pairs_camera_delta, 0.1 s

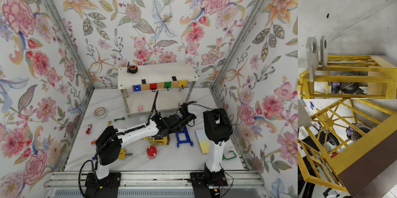R 132 221 836, -76 64 9, 61 65 45, 0. L 62 216 819, 1 33 94, 100 -6 1, 19. Camera 878, -1 -64 -77

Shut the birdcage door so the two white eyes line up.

R: position x=+7 y=+10 z=+12 rotation rx=+1.1 ry=+1.7 rz=-3.5 | L: position x=+1 y=+5 z=+8 rotation rx=-1.9 ry=-0.8 rz=+0.7 grip=-1
